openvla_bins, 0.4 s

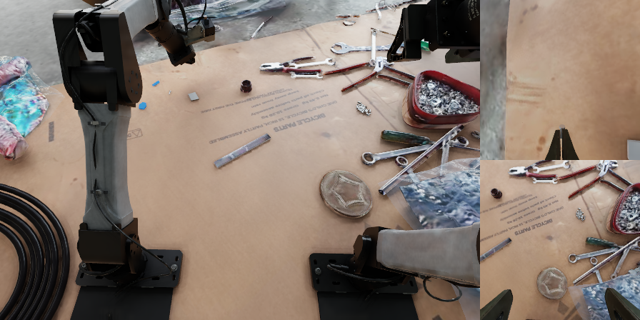R 283 -162 386, -1 6 100, 100 0 1, 92. L -148 -303 760, 29 13 95, 39 89 -24, 4. Camera 549, 0 -53 -85

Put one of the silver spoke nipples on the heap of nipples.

128 128 128 128 128 128 255 175 127 134 133 132 121 0
